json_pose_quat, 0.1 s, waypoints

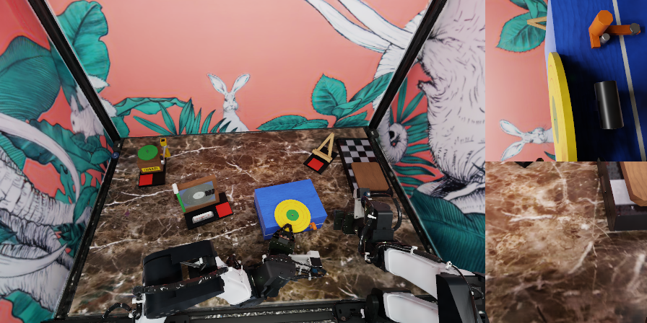R 296 -321 51, 78 -9 -62, -11 -99 1, 96. L 227 -90 100, 88 -44 -20, -18 9 -98, 34. Camera -86 54 827, 63 -3 -78, -6 -100 -1
{"right": {"position": [0.296, -0.321, 0.051], "rotation": [0.028, 0.899, -0.045, 0.434], "gripper": 0.096}, "left": {"position": [0.227, -0.090, 0.100], "rotation": [0.331, -0.410, 0.659, -0.537], "gripper": 0.034}}

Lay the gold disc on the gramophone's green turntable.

{"left": {"position": [0.227, -0.090, 0.099], "rotation": [0.330, -0.408, 0.660, -0.537], "gripper": 0.000}}
